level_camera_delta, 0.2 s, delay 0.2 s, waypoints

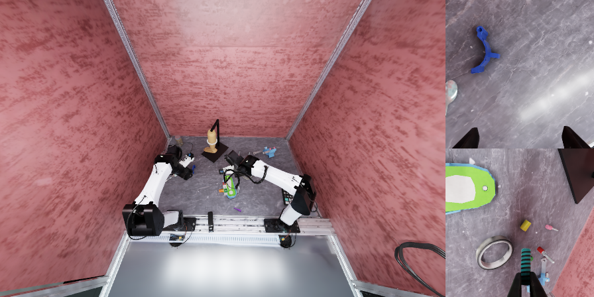R 96 702 426, -4 85 52, -22 -51 83, 8. L -221 706 388, 19 95 26, 85 -2 -53, 74. Camera 873, 1 77 64, 100 -1 0

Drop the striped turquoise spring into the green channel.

R486495461506468465492 L500500500500500500501
